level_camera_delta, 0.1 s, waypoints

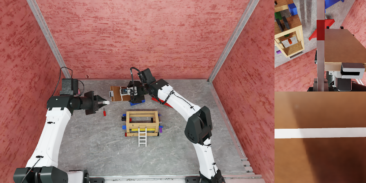R -38 687 545, -66 69 31, -14 -51 85, 82. L -158 599 419, 65 61 45, -14 -49 86, 15. Camera 885, 1 77 64, 100 -1 0

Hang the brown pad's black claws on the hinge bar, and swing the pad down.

R500500500500501500459 L506505512502500501485
